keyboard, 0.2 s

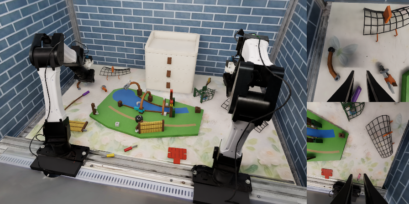R 313 495 686, -1 97 25, 100 0 5, 24. L -358 649 1029, 12 82 56, 99 -3 -17, 28. Camera 704, 0 62 79, 100 0 0

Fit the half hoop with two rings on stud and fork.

L> a20 f3 s1 i1 q2
